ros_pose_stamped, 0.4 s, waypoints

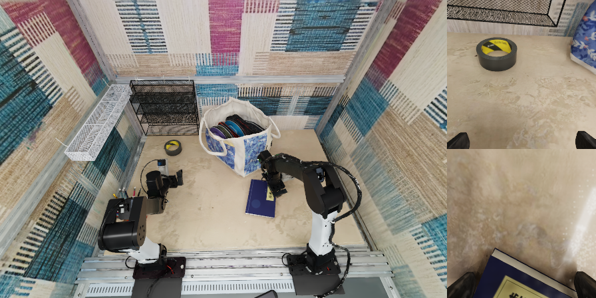R 342 -213 14, 7 -23 -97, -96 -28 0, 93. L 398 306 89, 91 -11 -39, -7 -99 12, 97. Camera -134 53 879, 65 -1 -76, -2 -100 0
right_pose: {position: {x: 0.3416, y: -0.2131, z: 0.0140}, orientation: {x: 0.796, y: -0.594, z: 0.095, w: 0.071}}
right_gripper: {position: 0.0930}
left_pose: {position: {x: 0.3983, y: 0.3057, z: 0.0892}, orientation: {x: 0.835, y: 0.004, z: 0.547, w: 0.068}}
left_gripper: {position: 0.0967}

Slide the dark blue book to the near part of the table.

right_pose: {position: {x: 0.3117, y: -0.1590, z: 0.0185}, orientation: {x: 0.797, y: -0.595, z: 0.076, w: 0.062}}
right_gripper: {position: 0.0922}
left_pose: {position: {x: 0.3983, y: 0.3057, z: 0.0893}, orientation: {x: 0.834, y: 0.004, z: 0.547, w: 0.068}}
